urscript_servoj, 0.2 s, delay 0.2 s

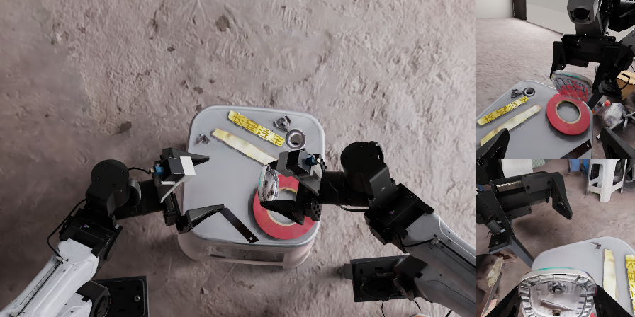R joints 35 63 23 8 -40 -7, 186 -49 154, 17 90 -39, 93 -28 -23, 74. L joints -28 65 18 24 50 7, 195 61 162, 17 -95 -25, -96 -22 17, 93. Camera 60 21 1065, 19 -2 -98, -8 -100 0
servoj([0.6024, 1.0915, 0.4084, 0.1374, -0.7039, -0.1190]) # right
rq_move(56) # right
servoj([-0.4885, 1.1328, 0.3177, 0.4165, 0.8712, 0.1268]) # left
rq_move(5) # left

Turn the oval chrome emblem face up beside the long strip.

servoj([0.5334, 1.2944, 0.3267, 0.9233, -1.0343, -0.0308]) # right
rq_move(166) # right
servoj([-0.5937, 1.4845, 0.2930, 1.1719, 0.9616, -0.0086]) # left
rq_move(1) # left
